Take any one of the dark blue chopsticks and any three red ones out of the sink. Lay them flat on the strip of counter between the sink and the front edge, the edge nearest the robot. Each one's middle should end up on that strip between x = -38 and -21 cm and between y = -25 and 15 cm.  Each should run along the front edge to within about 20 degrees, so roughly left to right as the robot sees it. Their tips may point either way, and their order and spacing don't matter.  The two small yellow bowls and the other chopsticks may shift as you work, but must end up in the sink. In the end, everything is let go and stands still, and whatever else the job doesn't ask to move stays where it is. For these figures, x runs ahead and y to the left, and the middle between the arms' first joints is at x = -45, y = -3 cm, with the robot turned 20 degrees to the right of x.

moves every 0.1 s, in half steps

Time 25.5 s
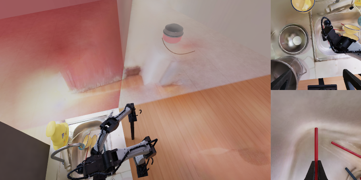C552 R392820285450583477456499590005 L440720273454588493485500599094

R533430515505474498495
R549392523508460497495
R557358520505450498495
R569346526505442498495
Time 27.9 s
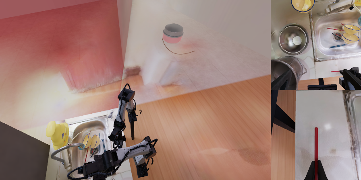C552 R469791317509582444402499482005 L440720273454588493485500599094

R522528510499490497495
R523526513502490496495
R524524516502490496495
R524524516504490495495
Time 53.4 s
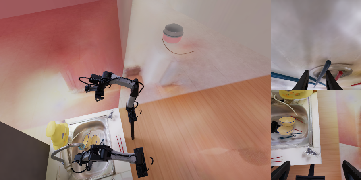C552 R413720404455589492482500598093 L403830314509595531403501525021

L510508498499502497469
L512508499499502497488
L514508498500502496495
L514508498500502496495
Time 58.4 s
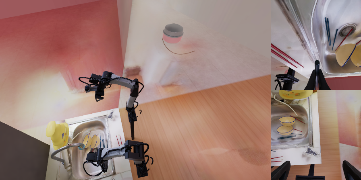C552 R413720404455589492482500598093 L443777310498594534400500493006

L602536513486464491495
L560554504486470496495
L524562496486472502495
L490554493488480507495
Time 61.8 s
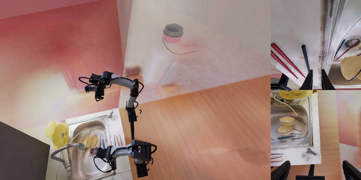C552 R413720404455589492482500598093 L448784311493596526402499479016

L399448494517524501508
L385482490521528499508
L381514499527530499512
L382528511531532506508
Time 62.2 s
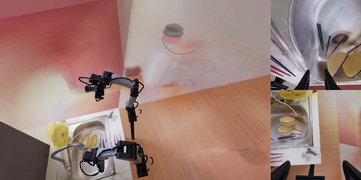C552 R413720404455589492482500598093 L429786309497595531401501489029

L393540525530530512512
L395548530527528517508
L406558531524524520512
L411564529519520520509
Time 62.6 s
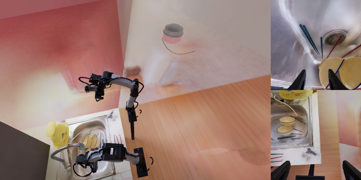C552 R413720404455589492482500598093 L416799310500593538400500500044

L424566524516516518513
L432564521511512519508
L437562526508510515500
L436562527506510512500
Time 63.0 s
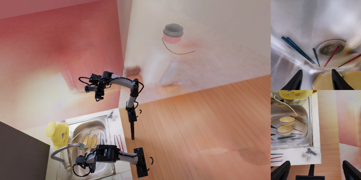C552 R413720404455589492482500598093 L409813312499592538400497503054

L434556531501508507500
L439552531496506503500
L451530528496504500500
L463516522496502498500
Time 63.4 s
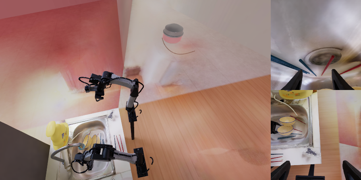C552 R413720404455589492482500598093 L402822316499593536400496508054

L479502512
L489496504
L499496502503498495500
L501496503503500493500
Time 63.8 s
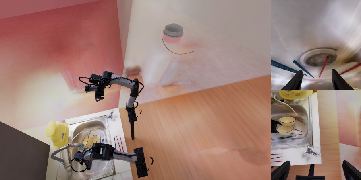C552 R413720404455589492482500598093 L399823317497594534400494508054

L501496503503500493500
L503496504503500493500
L505496504503500495500
L507498503503500495500
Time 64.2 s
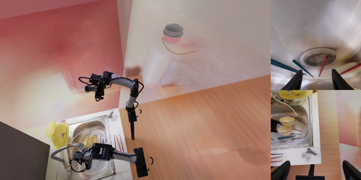C552 R413720404455589492482500598093 L399822317499594534400496508054

L504500502
hold
hold
hold
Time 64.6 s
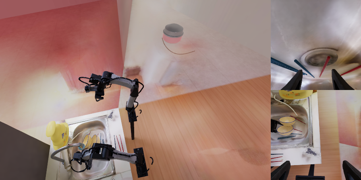C552 R413720404455589492482500598093 L400823317501594534400498508054

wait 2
L496502505502498501495
L493506506502496501495
L486518511500492500500
L479528517498490499500
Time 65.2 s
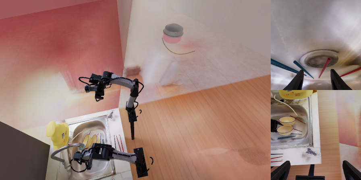C552 R413720404455589492482500598093 L399824317501594534400499505049

L476530522498492499500
L477528525496494498500
L483522518496496500500
L487516514494498499500
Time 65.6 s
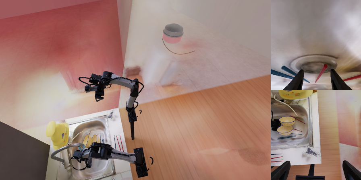C552 R413720404455589492482500598093 L397828321502594534400501503049

L495514506494498499500
L496512503494498499500
L500512500
L499512497
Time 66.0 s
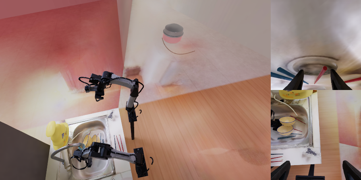C552 R413720404455589492482500598093 L396830322502594534400502502049

L499510497
L499508497
L499508497
L499508497
L499508497
L501508498
L501508498
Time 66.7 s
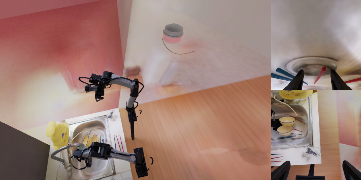C552 R413720404455589492482500598093 L396830322502594533400501502049

L502508496
L502506496
L502506496
L502506496
L502506496
L502506496
L502506496498500499485
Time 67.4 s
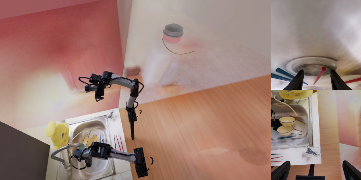C552 R413720404455589492482500598093 L396830322502594533400501502049

L502508496498500499485
L505506498499500497460
L505506498499500497465
L507506499499500497484
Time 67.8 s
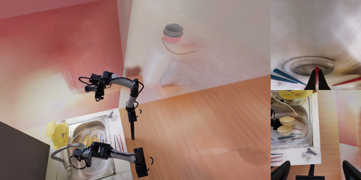C552 R413720404455589492482500598093 L395830322501595532400500502006

L510506498502500496495
L510506498502500496495
L509506500501500498495
L511498496
L512488493
L517478482
L524468474502500501495
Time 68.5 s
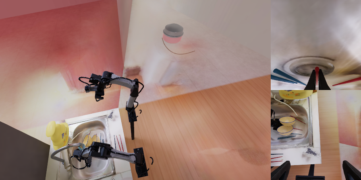C552 R413720404455589492482500598093 L395830322501595532400500502006

L531456464504500502495
L529446456505502504495
L513444459505502509495
L496444467505502513495
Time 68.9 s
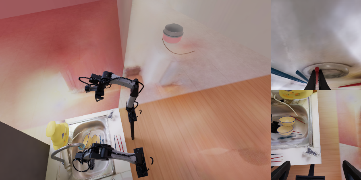C552 R413720404455589492482500598093 L403830317505595532400505501006

L482444483504502515495
L474444490505502518495
L469442494505502518495
L468442494505502518495
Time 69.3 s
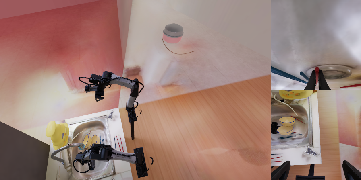C552 R413720404455589492482500598093 L404830316506595532400505502006

L468442494505502518495
L468442494505502518495
L468446494505502518495
L469454496504500515495
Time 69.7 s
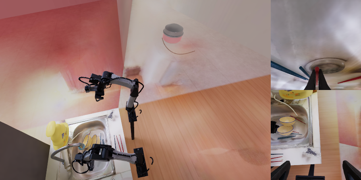C552 R413720404455589492482500598093 L403827315503595532400502502006

L479470501502500510495
L491488505
L499500506
L500502504
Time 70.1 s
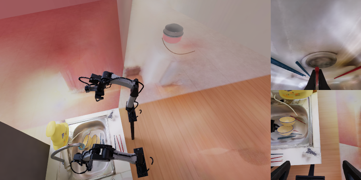C552 R413720404455589492482500598093 L400823314498595533400498502006

L500502504
L500502504
L500502504
L500502504
L500502504
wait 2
L508502497500502500495
L516502494498506499495
L540498495495514497495
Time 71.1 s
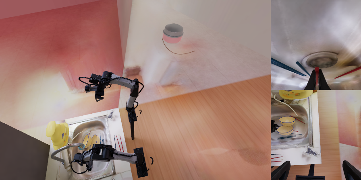C552 R413720404455589492482500598093 L400823315499594533400498503006

L561492493493522497495
L565468493493522497495
L558448490493520501495
L547426489495514502495
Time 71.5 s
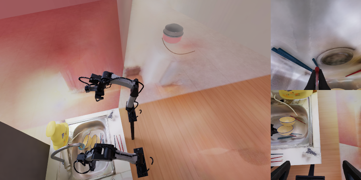C552 R413720404455589492482500598093 L410819314503594533401499512006

L550418488497510496495
L546420486499504493495
L546426486500500491495
L549430486502494487495
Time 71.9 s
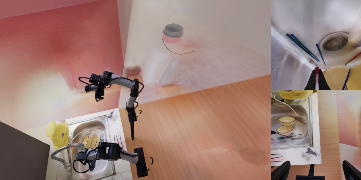C552 R413720404455589492482500598093 L413808314501594533401496515006

L550432484504490486495
L547430485506488487495
L547428485505486489495
L553420485507480490495
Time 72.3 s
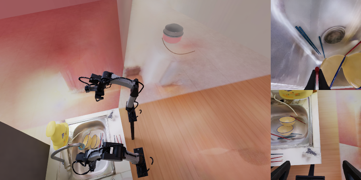C552 R413720404455589492482500598093 L416797312499594535401495511006

L558412485507476490495
L578410490505470489495
L592410497501466489495
L627430507498462486495
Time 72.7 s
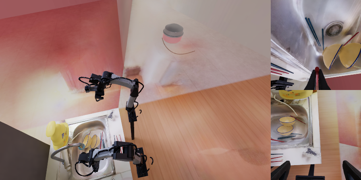C552 R413720404455589492482500598093 L425780310492593537400492498006

L649446513494460484495
L662482504491462482495
L662510495489466481495
L639542473490472480495
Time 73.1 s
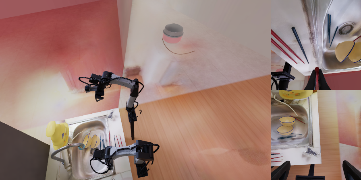C552 R413720404455589492482500598093 L446774312488592536402493484006

L616560460490476480495
L581568454492482483495
L556566451493486488495
L526556464492492494495
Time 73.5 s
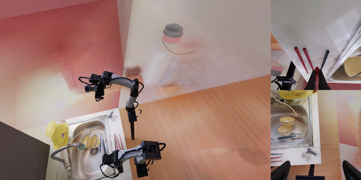C552 R413720404455589492482500598093 L463785307493594534404503472006

L506548478493500501495
L498540486493502501495
L500538487494502499495
L500530487492500498495
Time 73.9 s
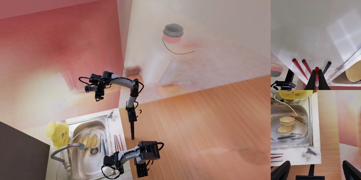C552 R413720404455589492482500598093 L463790306493594534404502473006

L502524487492500498495
L503520488492500498495
L505518489493500497495
L508516488494500495495
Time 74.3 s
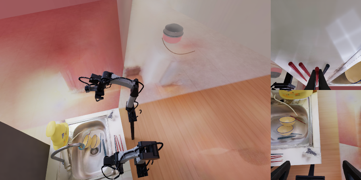C552 R413720404455589492482500598093 L462791306491594534404501473006

L510516489494500495495
L510514489494500495514
L510514489494500495511
L509512491494500495508
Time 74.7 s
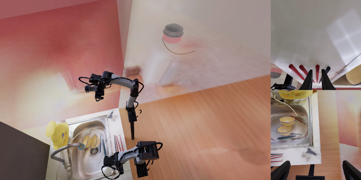C552 R413720404455589492482500598093 L463792306492594533404501473017

L506508492
L503504495
hold
hold
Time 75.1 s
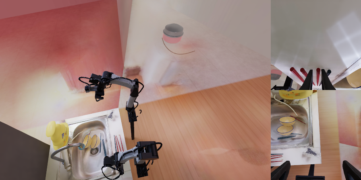C552 R413720404455589492482500598093 L463792305493595531404502473016

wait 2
L500486500
L500474500
L502440496499498502500
L501408494498496504500
L499374488497492507526
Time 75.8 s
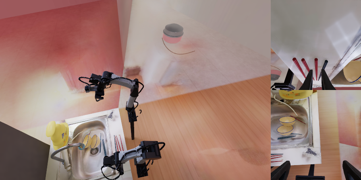C552 R413720404455589492482500598093 L462785304490595530404499472022

L511362485496488505526
L525380485496486500540
L535400486495486497526
L536432490496486494540
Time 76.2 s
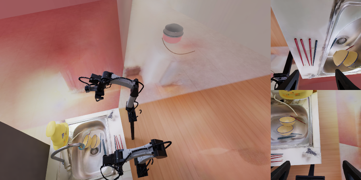C552 R413720404455589492482500598093 L462768301482595526406491468073

L530450492498488495527
L520466496500490496514
L512474499499492497500
L506478501
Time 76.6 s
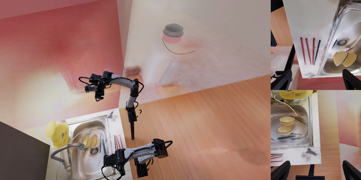C552 R413720404455589492482500598093 L464765300485596525406494465093

L502478501
L501478503
L499476502
L499480502
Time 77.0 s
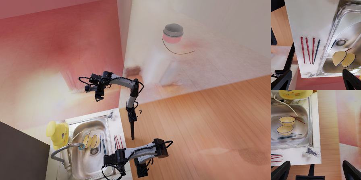C552 R413720404455589492482500598093 L464763300484596524407493463093

L501488503
L504498502
L502500501
hold
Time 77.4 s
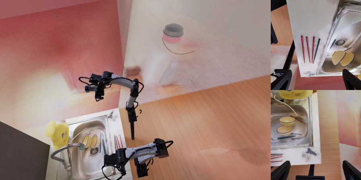C552 R413720404455589492482500598093 L465763300483596524408493462093

hold
hold
hold
hold
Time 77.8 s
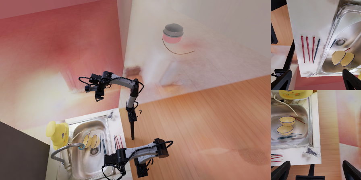C552 R413720404455589492482500598093 L465763300483596524408494462093

hold
hold
hold
hold
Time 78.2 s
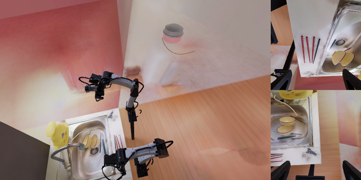C552 R413720404455589492482500598093 L465763300483596524408494462093

hold
hold
hold
hold
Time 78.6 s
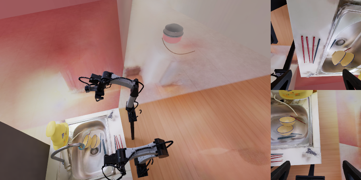C552 R413720404455589492482500598093 L465763300483596524408494462093

done
